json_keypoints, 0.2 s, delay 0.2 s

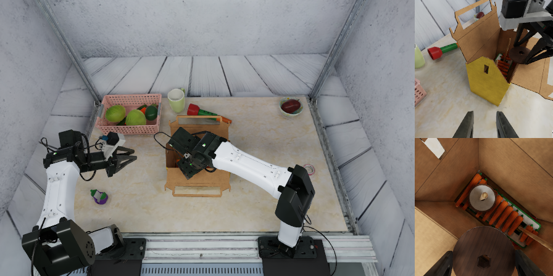R 250 26 192, 33 20 -92, 60 -80 4, 65. L 259 232 247, 41 -80 -43, -88 -47 3, 26. Camera -140 -36 950, 55 1 -83, 0 -100 -2
{"right": {"points": [210.7, 2.3, 302.7, 224.0, 60.0, 189.9, 275.4, -7.6, 193.5]}, "left": {"points": [209.5, 328.9, 298.3, 239.1, 221.7, 247.9, 279.4, 243.1, 246.5]}}

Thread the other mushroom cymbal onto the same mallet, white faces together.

{"right": {"points": [214.8, 4.5, 308.8, 244.2, 53.4, 200.9, 271.2, 18.0, 201.4]}, "left": {"points": [209.3, 328.6, 298.5, 238.8, 221.4, 248.0, 279.1, 242.9, 246.6]}}
